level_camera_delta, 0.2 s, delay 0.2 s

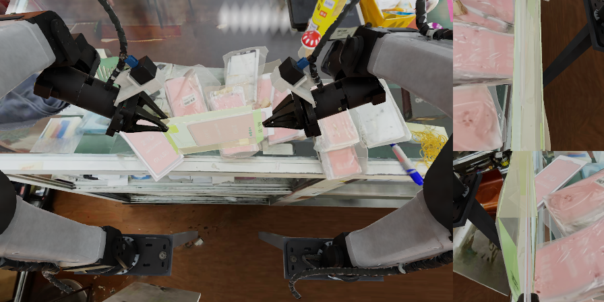R 82 429 199, -88 44 -17, -3 31 95, 3. L -130 418 192, 80 58 -16, 3 -31 -95, 19. Camera 558, -1 95 31, 100 1 0

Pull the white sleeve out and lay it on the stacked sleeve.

R516497497502499498497 L487501499502501500481
